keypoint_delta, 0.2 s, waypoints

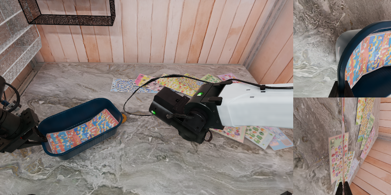R 176 410 331, 39 65 65, 29 -76 59, 2. L -284 439 262, 31 93 21, 73 -37 57, 8. Camera 534, 2 70 71, 100 -4 0

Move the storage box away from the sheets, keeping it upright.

R477538501497496506495503500 L462500491481498523498494527
